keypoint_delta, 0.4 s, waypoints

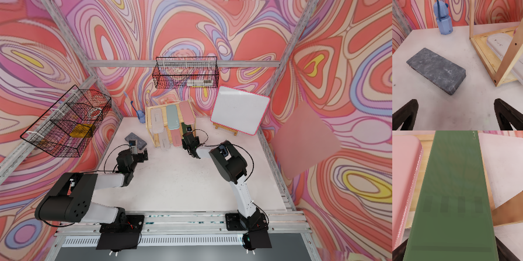R -49 766 535, -19 61 77, 97 2 22, 71. L -370 712 425, -11 40 91, 99 11 8, 93. Camera 795, 0 77 63, 100 0 0

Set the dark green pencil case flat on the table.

R511465453540502508460501490
